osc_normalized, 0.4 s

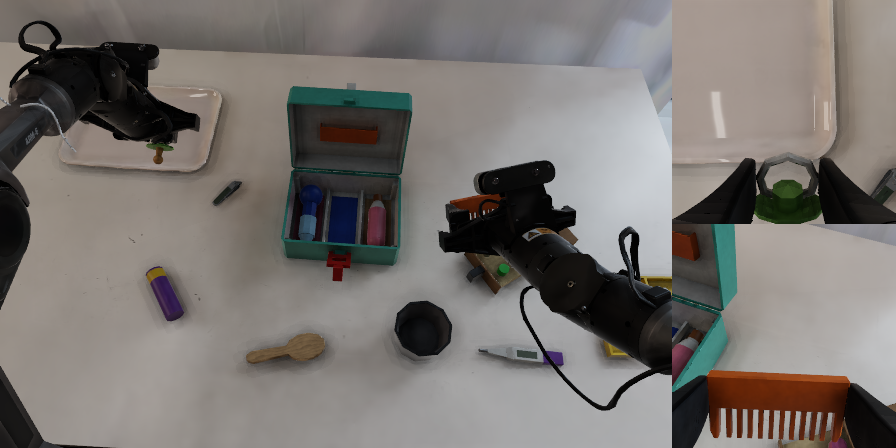R 358 -171 142, 78 18 -60, 25 -97 3, 79. L 491 303 107, 40 -1 -92, -3 -100 -1, 35. Camera 6 10 693, 50 2 -87, 5 -100 1

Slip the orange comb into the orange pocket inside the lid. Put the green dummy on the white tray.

[0.114, 0.270, 0.050, 0.028, -0.147, -0.039, 0.25, 0.212, 0.163, -0.056, -0.010, -0.013, 0.001, 1.00]
